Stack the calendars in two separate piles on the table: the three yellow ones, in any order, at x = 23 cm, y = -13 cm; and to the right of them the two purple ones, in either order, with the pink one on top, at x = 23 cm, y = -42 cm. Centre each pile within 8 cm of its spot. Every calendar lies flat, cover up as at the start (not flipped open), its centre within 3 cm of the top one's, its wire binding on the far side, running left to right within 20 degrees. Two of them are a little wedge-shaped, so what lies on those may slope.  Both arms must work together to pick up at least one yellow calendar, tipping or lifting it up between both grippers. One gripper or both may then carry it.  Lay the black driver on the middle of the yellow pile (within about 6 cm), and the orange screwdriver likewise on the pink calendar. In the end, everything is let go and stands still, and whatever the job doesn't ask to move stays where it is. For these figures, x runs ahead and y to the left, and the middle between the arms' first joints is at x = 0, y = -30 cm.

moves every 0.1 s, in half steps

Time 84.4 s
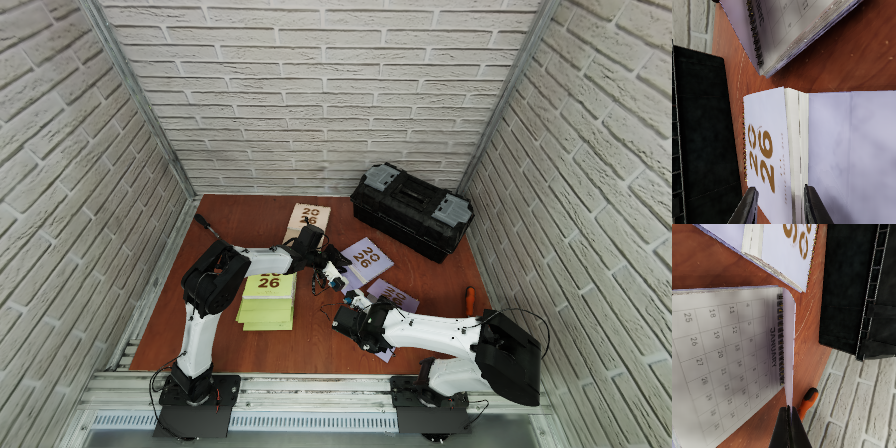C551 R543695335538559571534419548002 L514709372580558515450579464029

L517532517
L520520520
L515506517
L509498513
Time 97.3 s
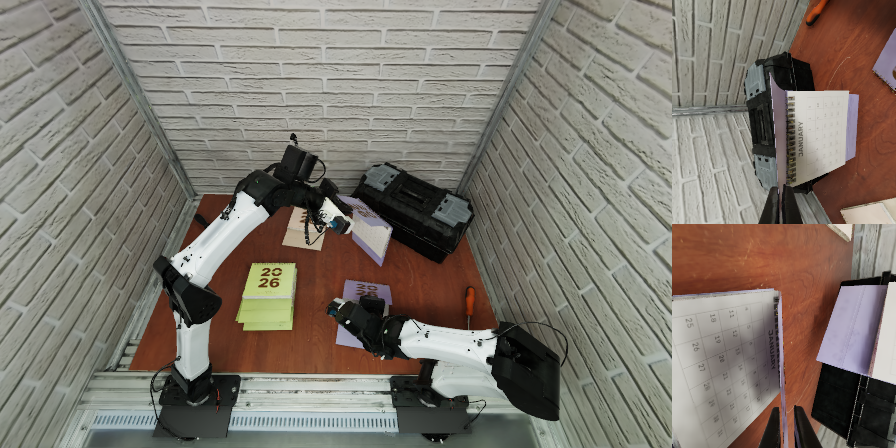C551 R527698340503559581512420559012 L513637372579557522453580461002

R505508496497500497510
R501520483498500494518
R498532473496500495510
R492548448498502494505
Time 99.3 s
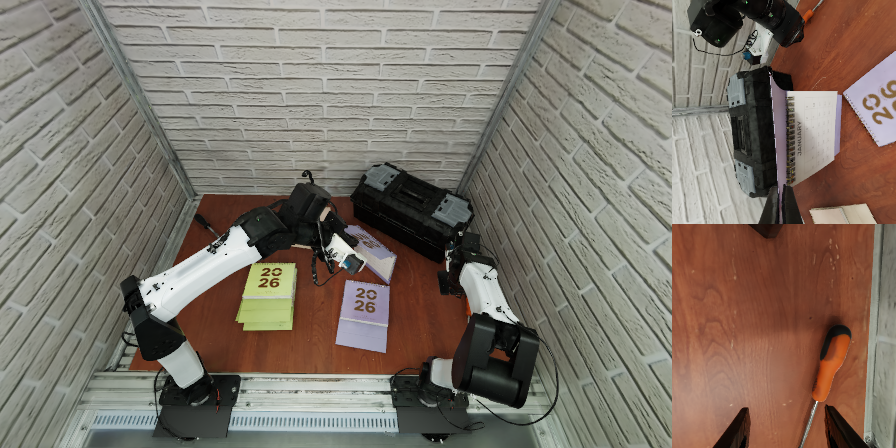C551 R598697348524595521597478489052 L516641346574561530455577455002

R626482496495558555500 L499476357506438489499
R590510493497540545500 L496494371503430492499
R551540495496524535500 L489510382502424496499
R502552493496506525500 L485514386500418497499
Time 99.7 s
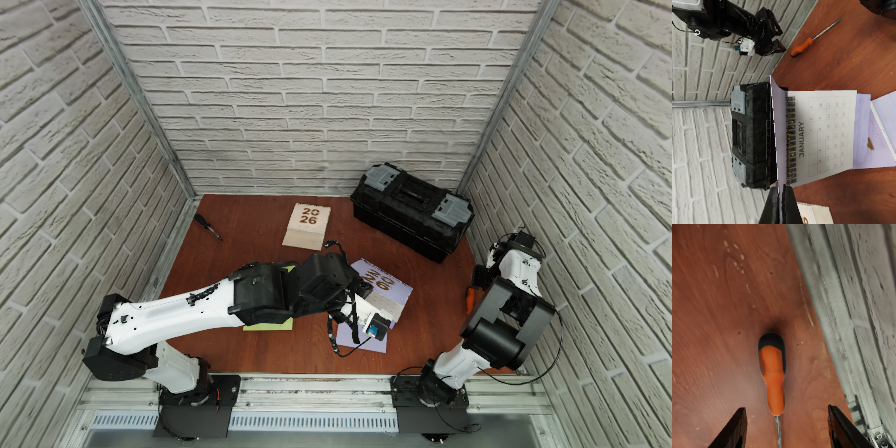C551 R617698348512598517593494464055 L522639318570558541465579449002

R486544502498498515500 L476516388503416500499
R486522502501496510500 L479530428504420502499
R487512498498498507500 L478544466508428503499
R489508496498498507500 L470554548511444506499
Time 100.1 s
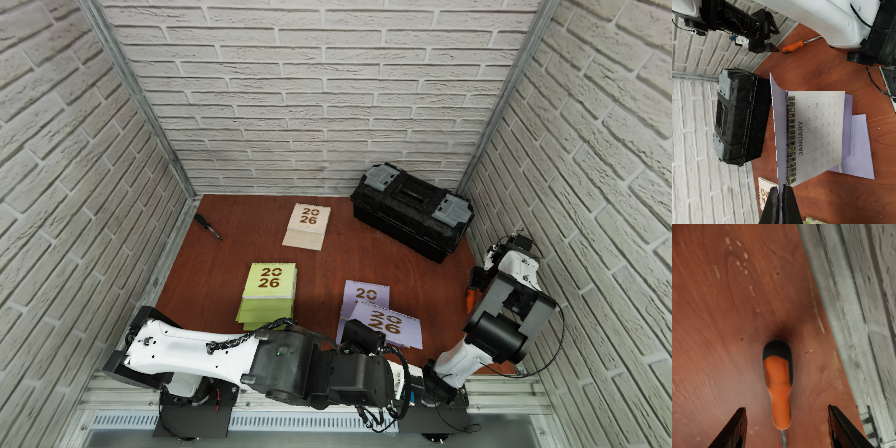C551 R617702349508598518593499464055 L526642294559559555481576438002

R488508492495498507500 L470552609515458508499
R488508492495498507500 L476548646514472507499
R486508491495498507500 L481560657513482512499
R486508491495498507500 L487580652511494519499
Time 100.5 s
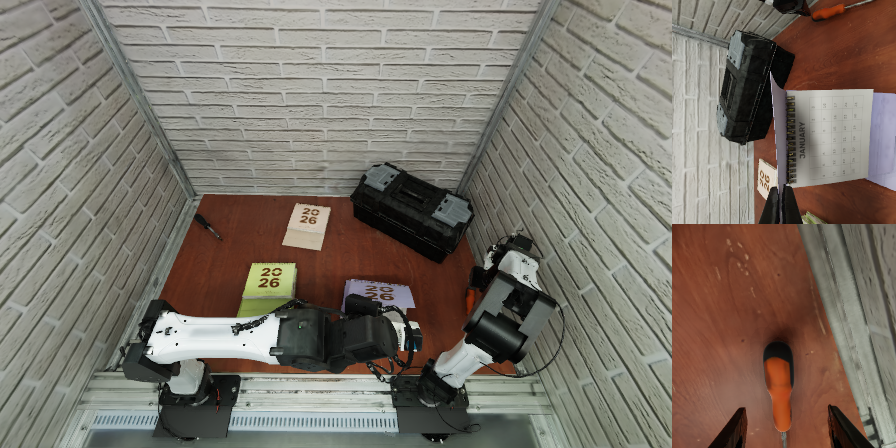C551 R617703350508598518593499464055 L527648313549555567497578438002

R488506492495498507500 L498596640509502519499
R491506492495498504500 L505614621508506515499
R495504494 L513630606508508512499
L518650569506508510499
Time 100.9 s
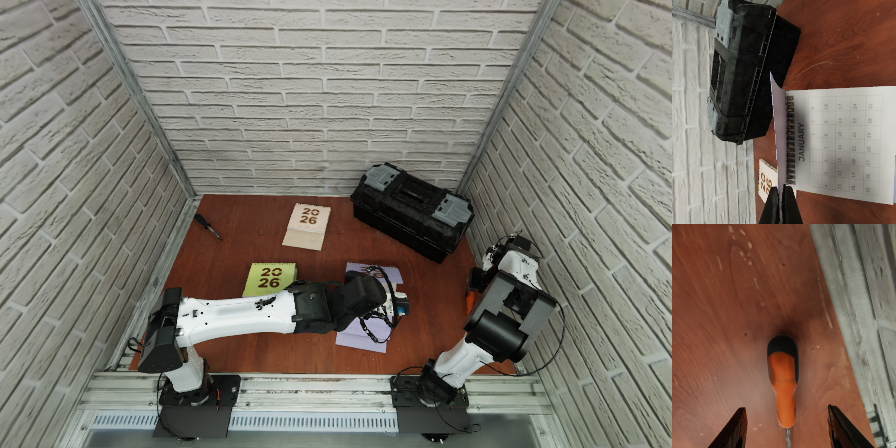C551 R616704349505599516593501464055 L527665336546556569495579439002

L514660541504508510499
L506652516502506509499
L503636503502506506499
L498602501
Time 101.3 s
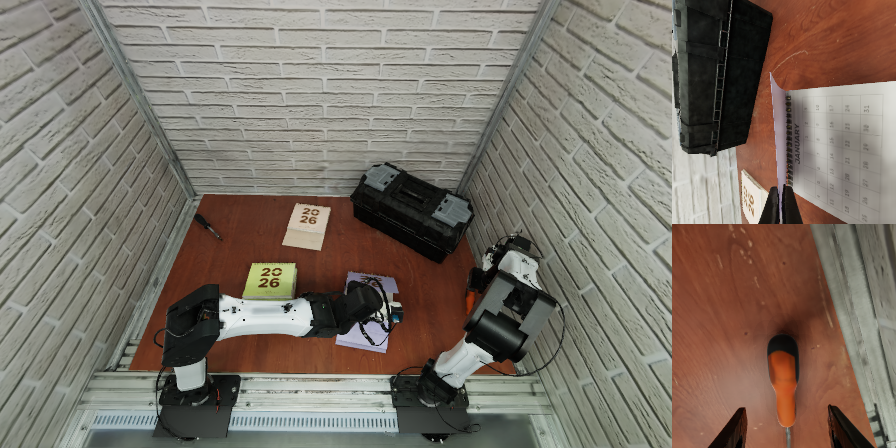C551 R616704348505599516593501464055 L529688340546558568491579439002

L496578501
L493554501
L491542502
L490532501
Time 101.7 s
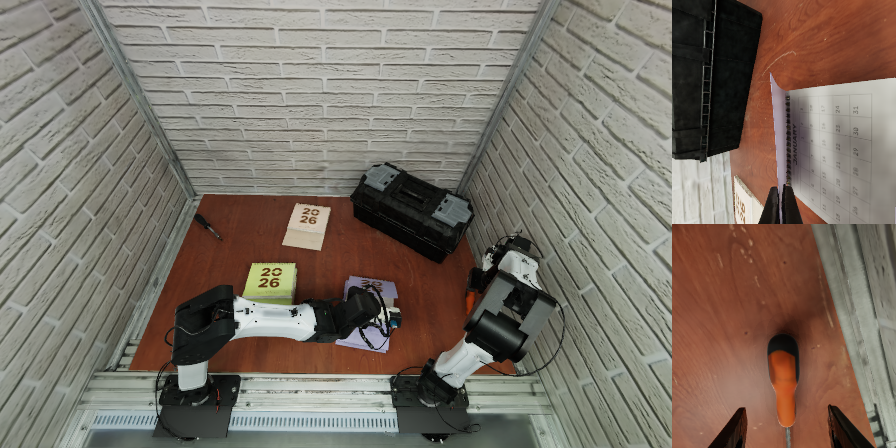C551 R615704348505599516593501464055 L529693340547556568491580440002

L487528501
L484528500500498506499
L483530499499498508499
L483532499499498508499
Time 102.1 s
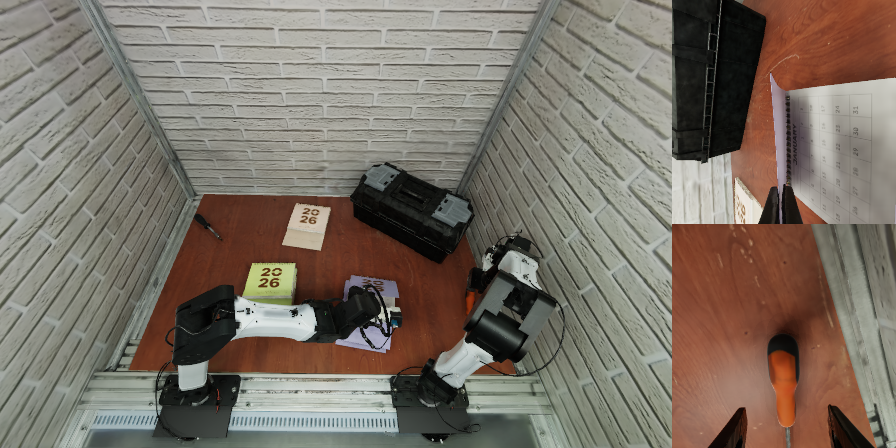C551 R615704348505599516593501464055 L530693340548555568492580441002

L482532500499498508499
L483530499499498508499
L483526499498498510499
L486518499499498508499
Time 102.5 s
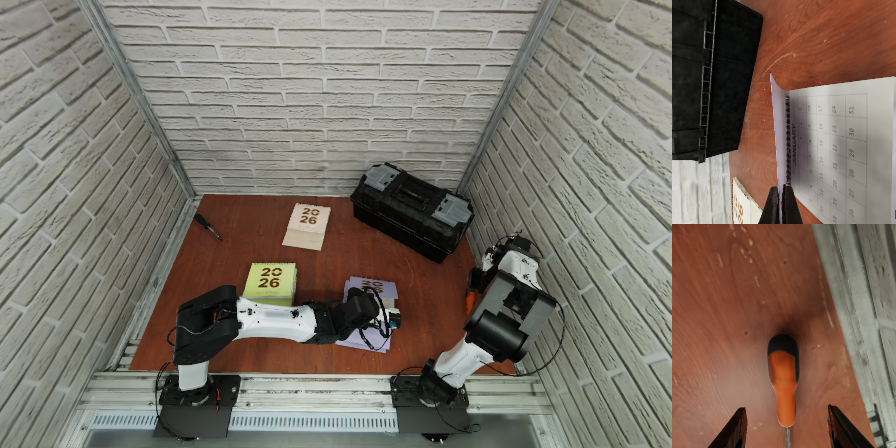C551 R615704348505599516593501464055 L530695340548555568492580441002

L486516499499498508499
L487516501499498508499
L487514501499498508499
L487514501499498508499
L487514501499498508499
L489512499498498507499
L492512499498498507499
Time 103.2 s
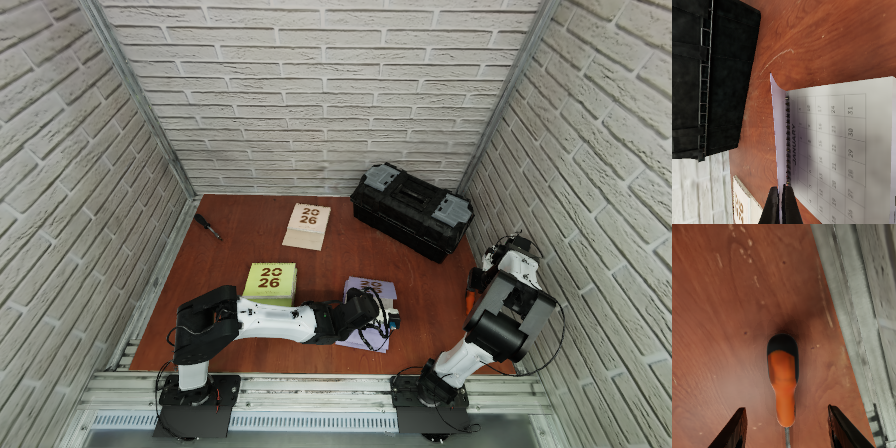C551 R616704348505599516593501464055 L529695340547555569492580441002

L493510498
L494510500
L496508498
L497508497
L497508497
L497508497
L499506498
L499506498
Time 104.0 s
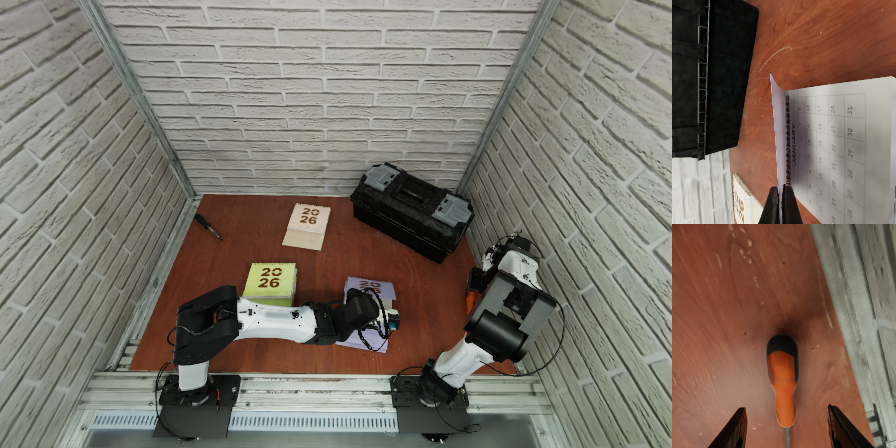C551 R616704348506599516593501464055 L528696340546556569491580441002

L499504498
L499504498
hold
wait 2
L502504499500500500514
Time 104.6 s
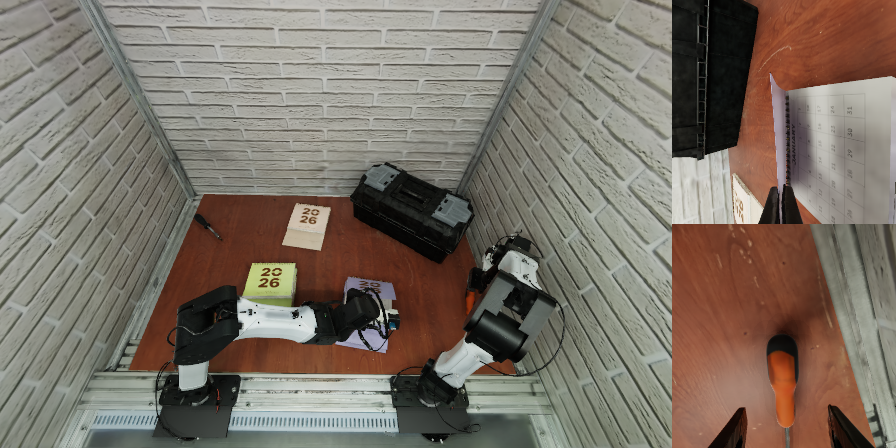C551 R616704348506599516593501464055 L528696340545557569490580441003

L500504500500500500507
L503502500502502499516
L517474504505502488509
L527466492507504481518
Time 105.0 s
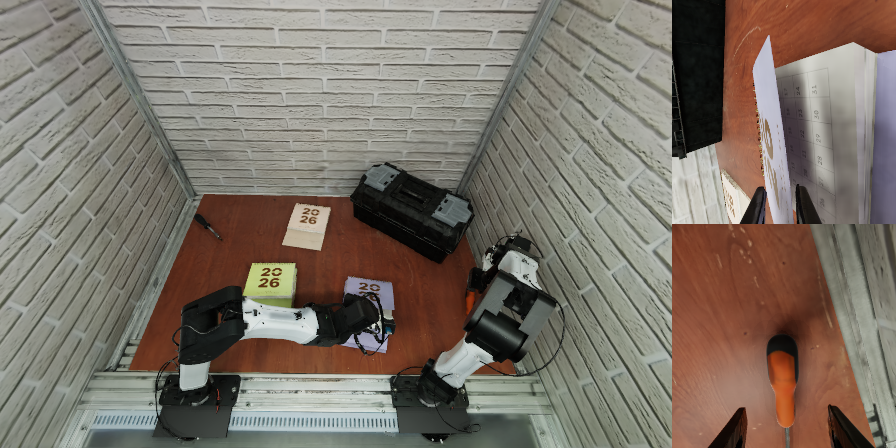C551 R616704348506599516593500464055 L525703339539563567484577438019

L528474478507506481511
L525482449507506481507
L522484425507506481500
L502450451506496476500
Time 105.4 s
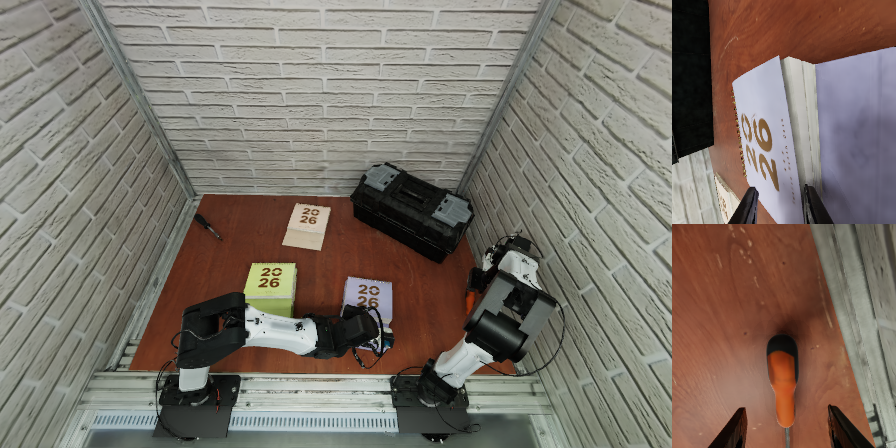C551 R616704348506599516593500464055 L524707331540564565480576438029

L485410492506486471500
L456398565501464459500
L433400617499444450500
L411428644495432449500
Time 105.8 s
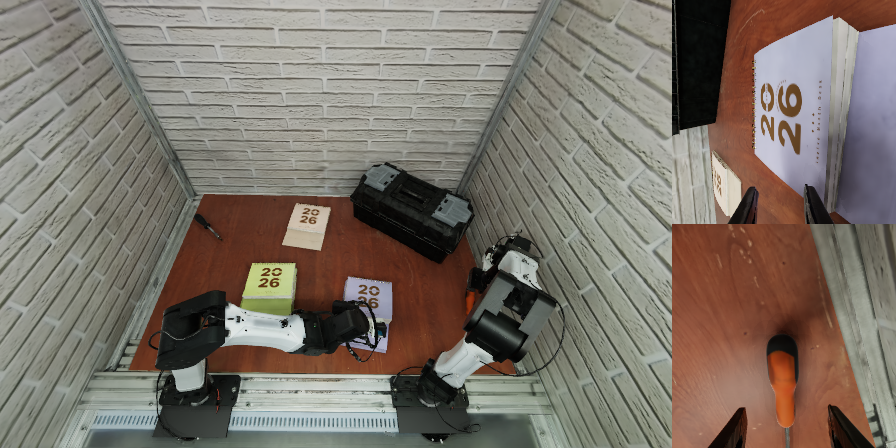C551 R616704348506599516593500464055 L515701337536562570499575434030

L401452645492430451500
L401456632492434451506
L401450627495436449506
L401446624498436446505
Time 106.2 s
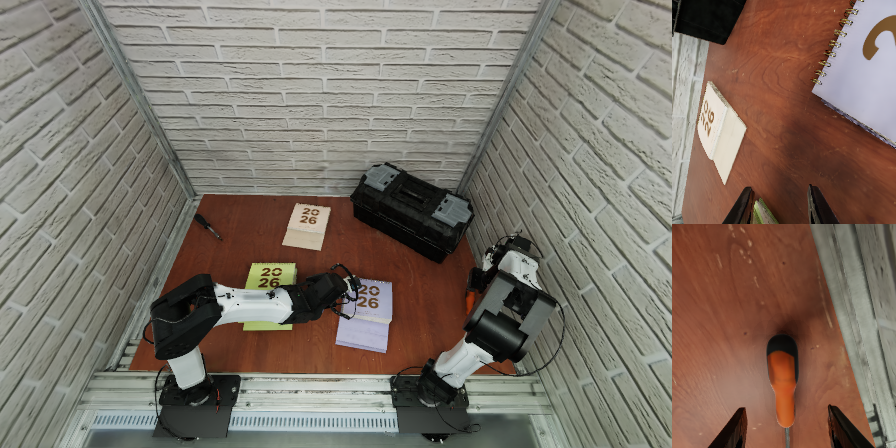C551 R616704348506599516593500464055 L495702359516564576535568436035

L400446620499438445500
L399450615501440446500
L396452612502442448500
L395448611503442449505
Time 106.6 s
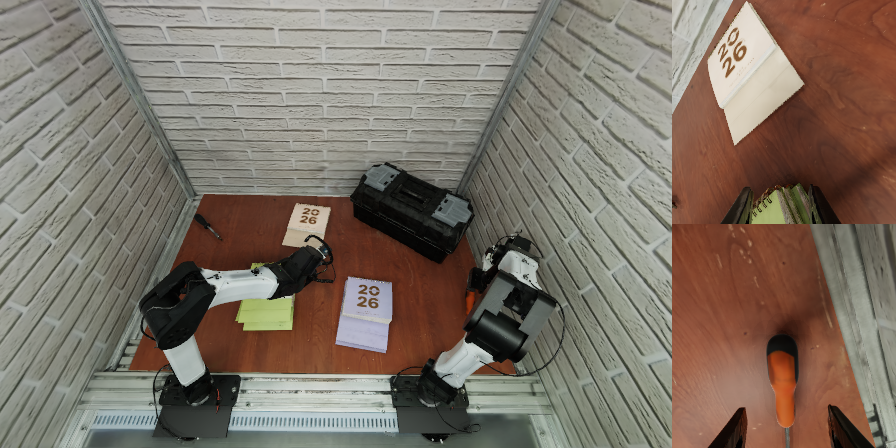C551 R616704348506599516593500464055 L473703376498567574566556451037

L395442614505442448505
L396438615509442447500
L393444615512442450500
L387460605510444454500
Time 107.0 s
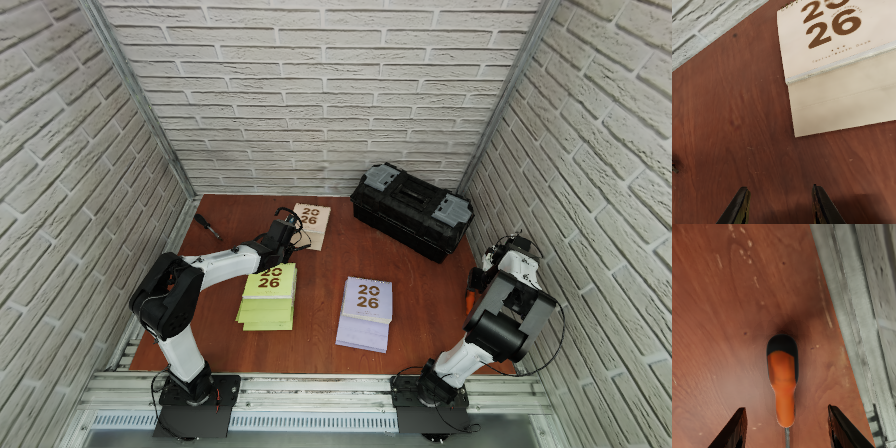C551 R616704348506599516593500464055 L451699392486569571589540479040

L383470600507444457500
L376470595507444459505
L373466595508442458505
L369464591510442460505
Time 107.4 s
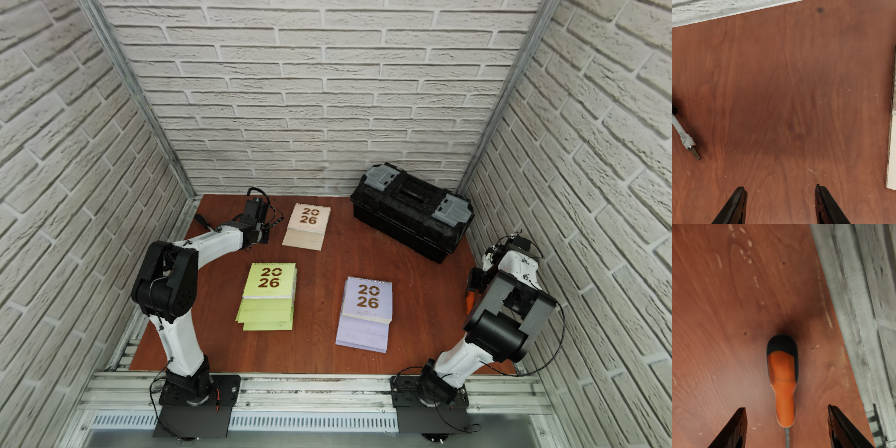C551 R616704348506599516593500464055 L428699405475575562597524510045

L365468586508442461500
L360470577510444462500
L358474571509444465500
L356474563509444465500
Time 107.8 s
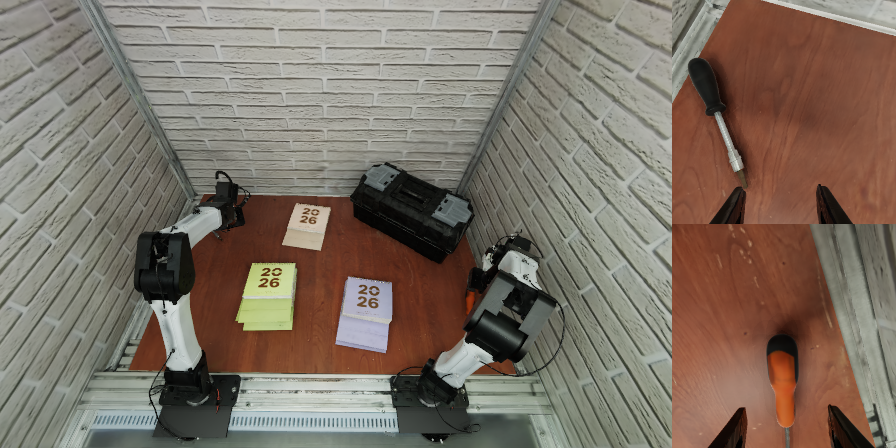C551 R616704348506599516593500464055 L402698415469580552590508543046

L354474558511444467500
L352476553511444467506
L351480548509444468506
L384504543507458475500
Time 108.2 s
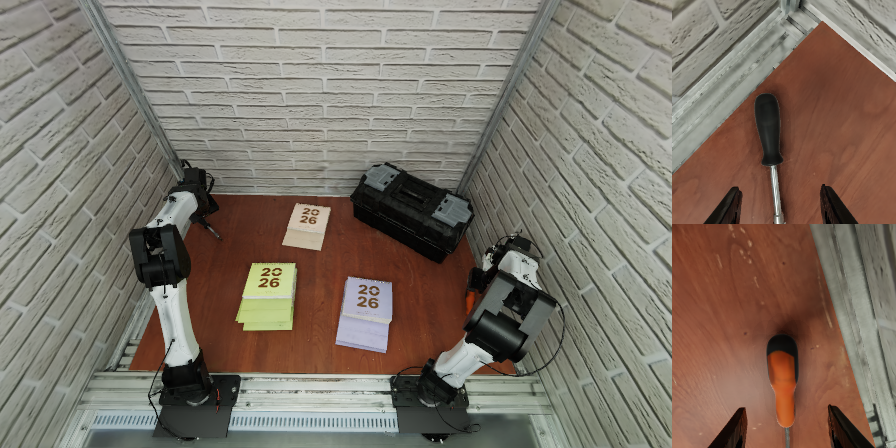C551 R616704348506599516593500464055 L376698424466584543571494570051

L420528539505472482500
L466538525504488489500
L493528528506500495500
L504500529510504499500
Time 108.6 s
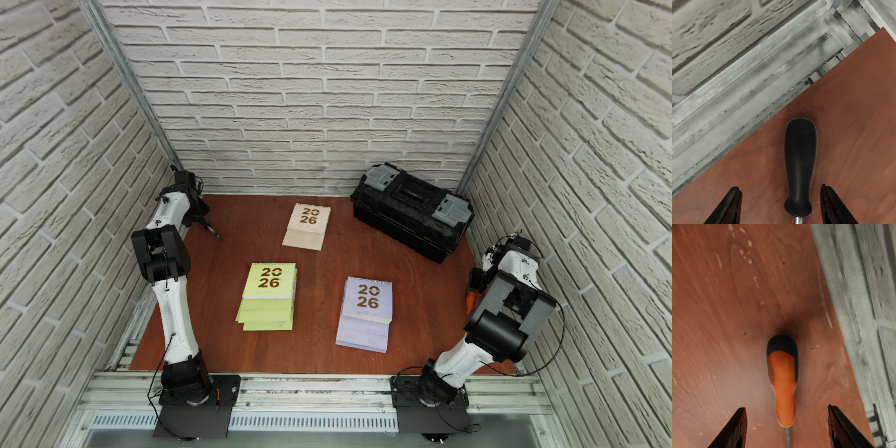C551 R616704348506599516593500464055 L368707424468588535563492577051

L499476533515504502500
L499470533515504505500
L498470531515504505500
L496470532515504505500
L498470531515504505500
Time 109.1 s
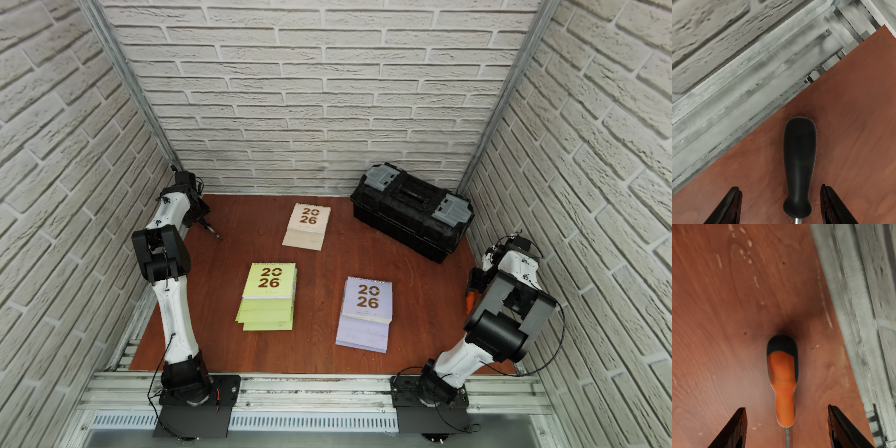C551 R616704348506599516593500464055 L368707424468588535563492578051

L498470531515504505500
L498474528514504504500
L499480520508504503500
L499486511504504502500
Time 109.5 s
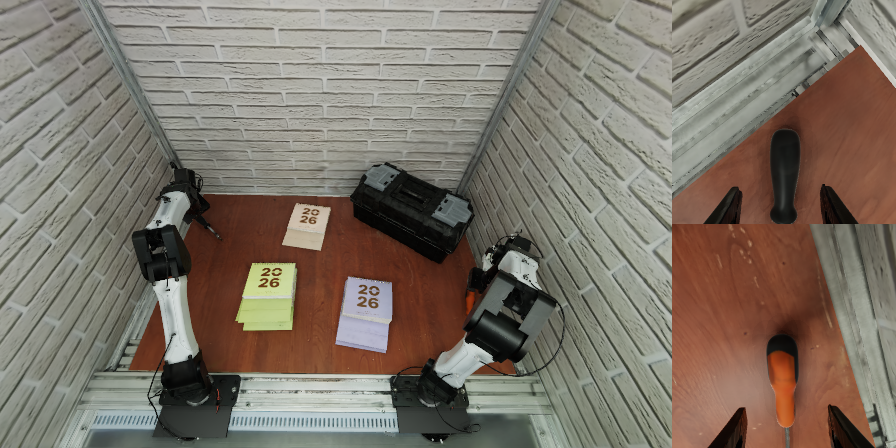C551 R616704348506599516593500464055 L368704427467585540563488577051

L500494503
L500504497
L500508494
L500508494
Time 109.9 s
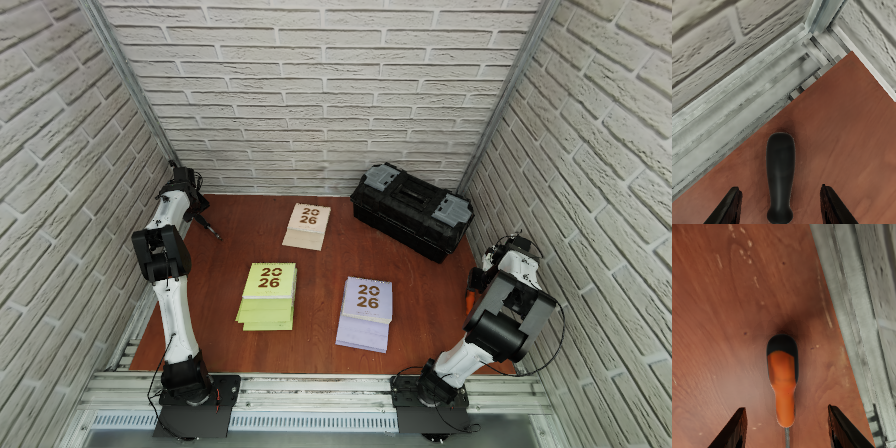C551 R616704348506599516593500464055 L368703429467585542564487575051

L500508494
L500508494
L500506494
L499506496
L500506494
L500506494
L502518496
L505528496
L507546496499502498500
L508554501
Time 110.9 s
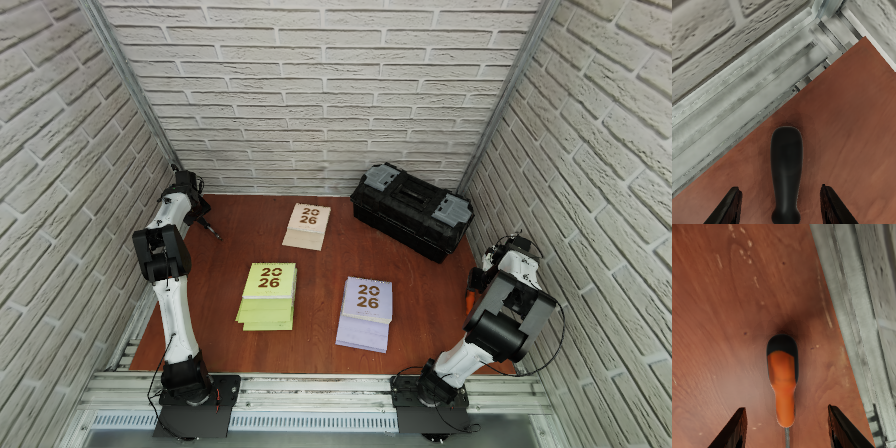C551 R616704348506599516593500464055 L369708427468586539564489576051

L508550509
L506540516507504502500
L504532520508502503500
L506532516507502502500
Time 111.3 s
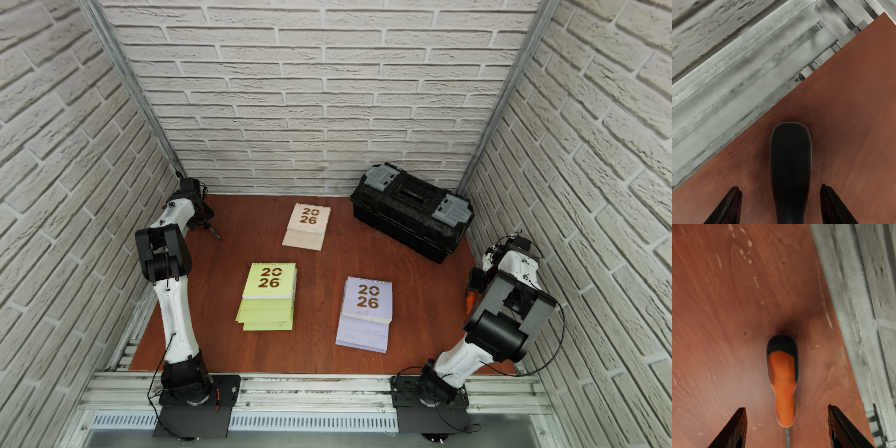C551 R616704348506599516593500464055 L369715427469586540565489575051

L503526513504502502491
L504520510504502502491
L502512509504500502460
L502506509504500502460
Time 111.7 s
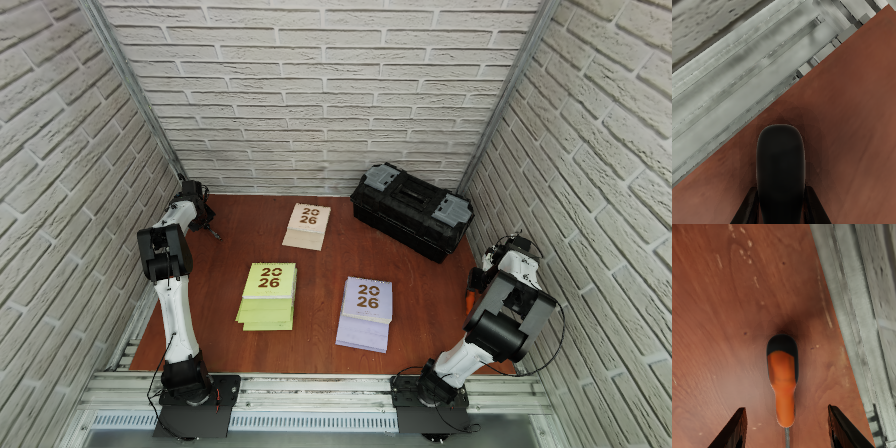C551 R616704348506599516593500464055 L370717428469586541565488575027

L502506506501500502473
L502506506501500502474
L502506506501500502474
L502506506501500502474
L501506504
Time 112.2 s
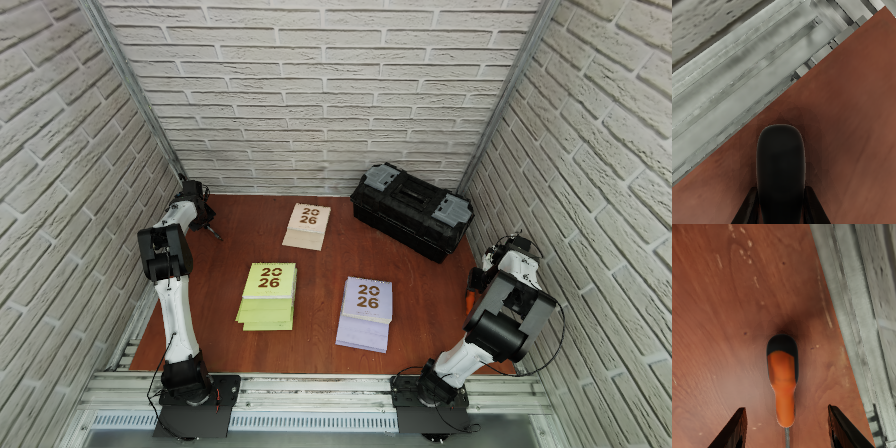C551 R616704348506599516593500464055 L370717428468585542566488574027

L501506502
L499506498
L500506497
L499492496
L499478496
L505440490
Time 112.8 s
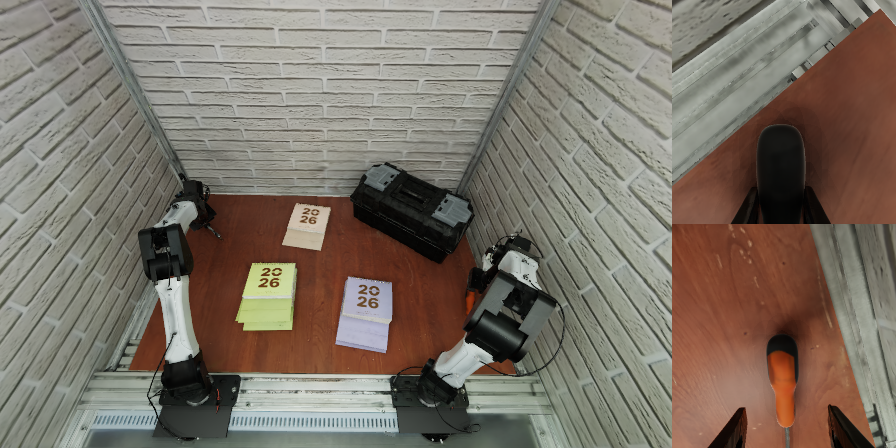C551 R616704348506599516593500464055 L370717429468585542566488574027

L511404485
L527378471
L542352463507500502490
L541352462511498504490
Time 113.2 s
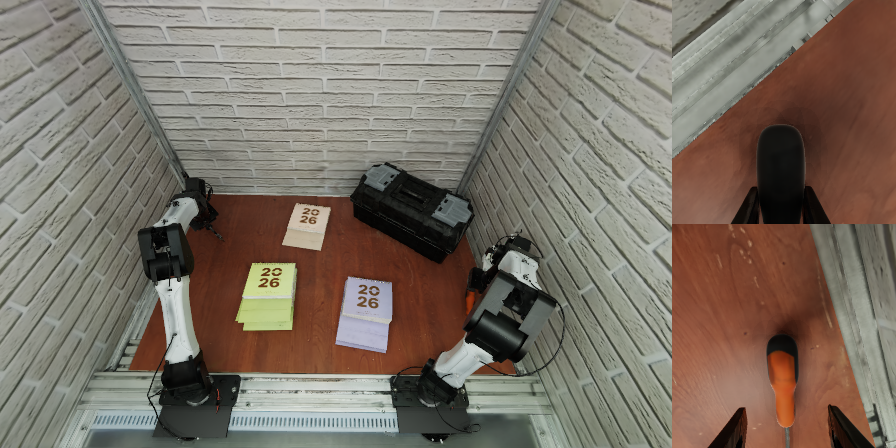C551 R616704348506599516593500464055 L376712424471589536567492574027

L533356468515496502490
L511386482517494504490
L497420487511494504490
L491440489508494503490
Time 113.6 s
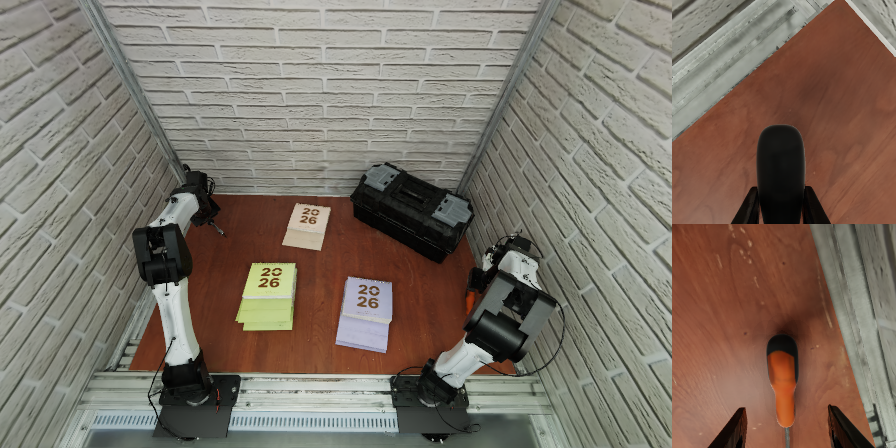C551 R616704348506599516593500464055 L380704422471587539568490573027

L488440492508494503490
L489440494510494502490
L489440494510494502490
L489440496511494504490
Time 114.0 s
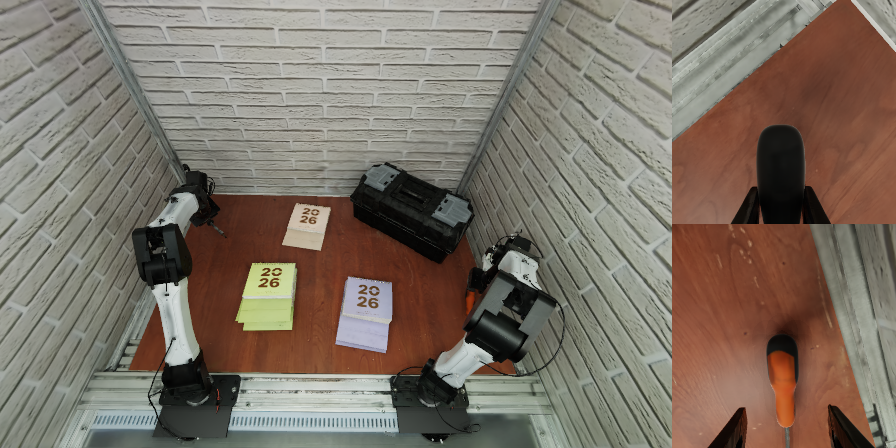C551 R616704348506599516593500464055 L380702421470587539567490573027

L490444498511496504490
L492462499508498503490
L494488500
L497510500
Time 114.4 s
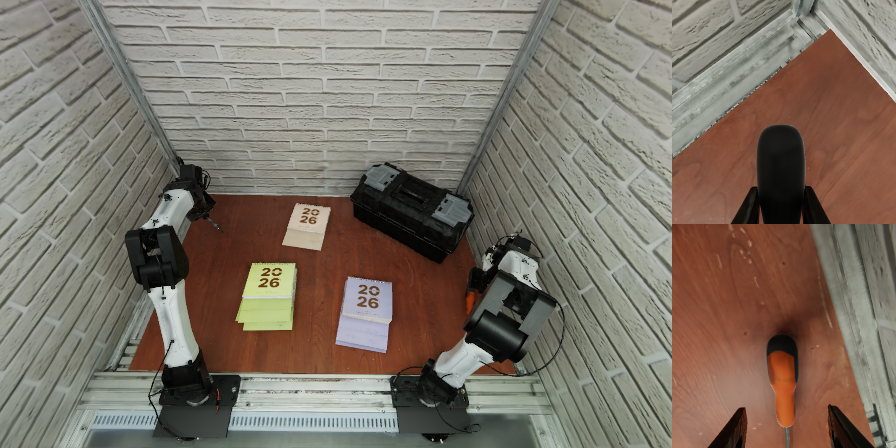C551 R616704348506599516593500464055 L379694421468585543566488574027

L500518500
L500514503
L501512504
L501510504
L501510504
L501510504
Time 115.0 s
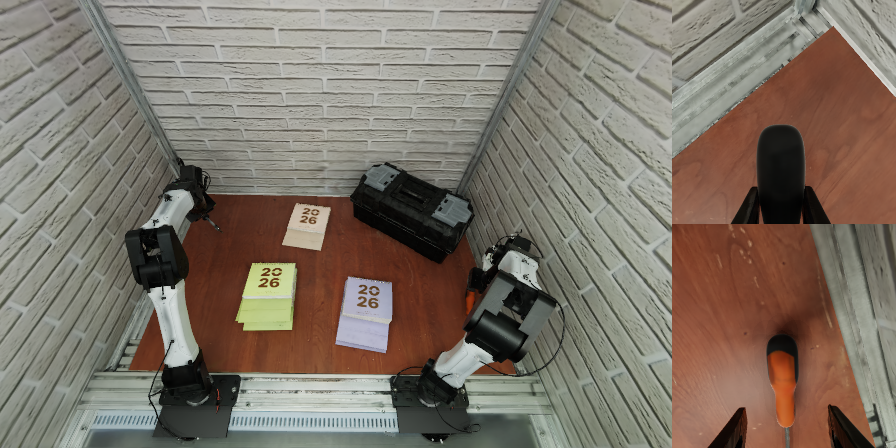C551 R616704348506599516593500464055 L379695420468585542566488574027

L500510503
L500510503
L501510502
L501512502
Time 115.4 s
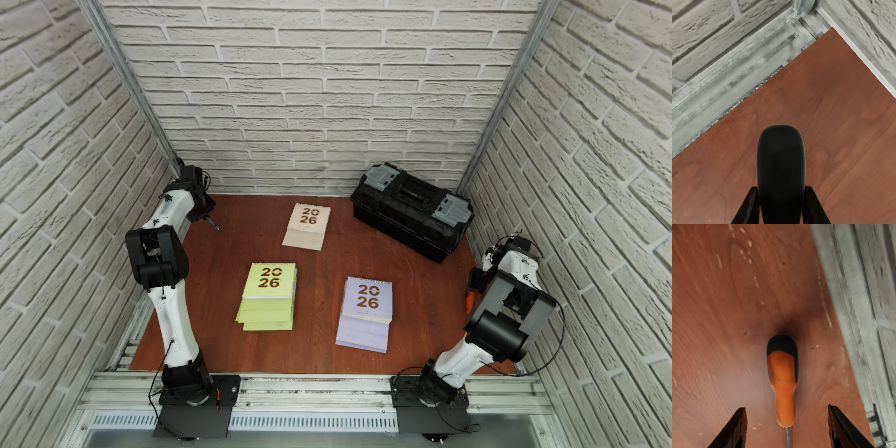C551 R616704348506599516593500464055 L379695421468585542566488574027

L500508500
hold
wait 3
L512498492499504498490
L522498483499506498490
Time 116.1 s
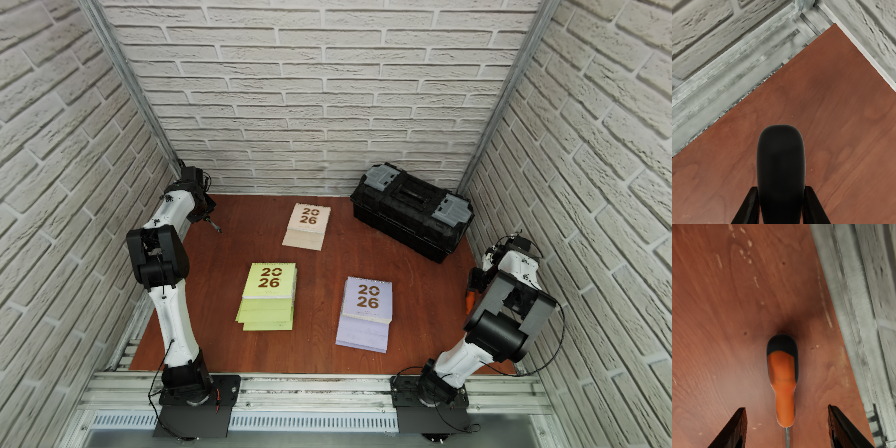C551 R616704348506599516593500464055 L379696421468585542566488574027

L552498457497516497490
L581486434497526497490
L612456418503536497490
L634432422513544497490
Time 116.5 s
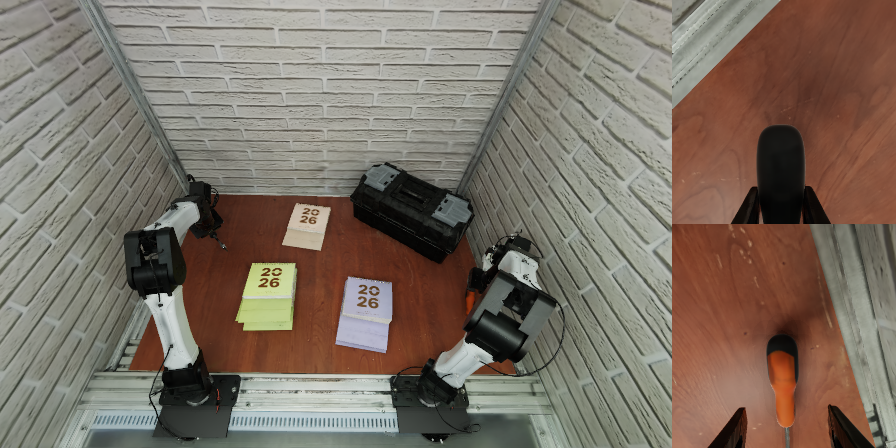C551 R616704348506599516593500464055 L387705408473590534572495569027

L641432421514546495490
L640446417512546495490
L635462411506546495490
L634474404503544495490
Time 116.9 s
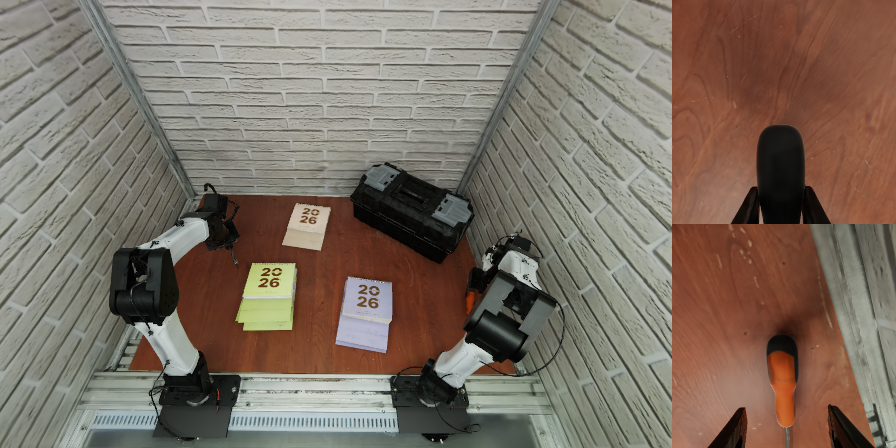C551 R616704348506599516593500464055 L411700390485590541587493548027

L633476400502544493490
L634474398502544493490
L633474397501544492490
L633478394499544493490
